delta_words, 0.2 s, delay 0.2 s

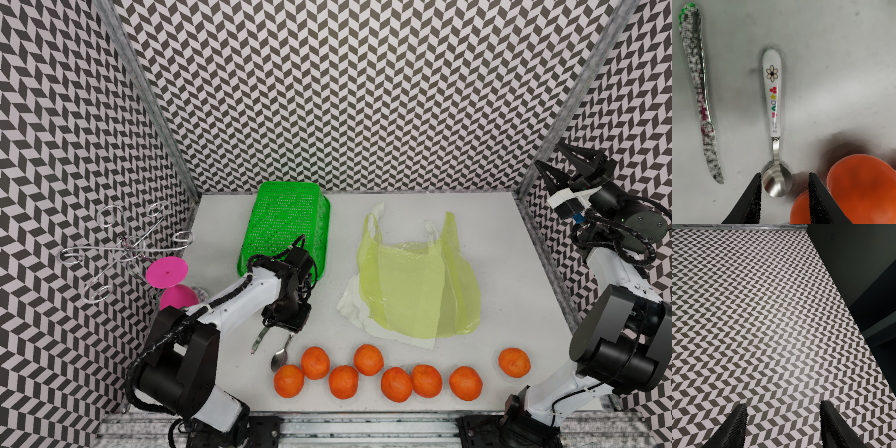R 409 447 521, -73 -30 62, 26 -95 -15, 50. L -123 833 345, 2 100 -3, 94 -3 -35, 34. Camera 903, -1 78 63, 100 1 0

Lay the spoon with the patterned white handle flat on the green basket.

R right 0 tipaway 0 L left 4 down 1 away 6 tipaway 1 tipleft 1 open 1
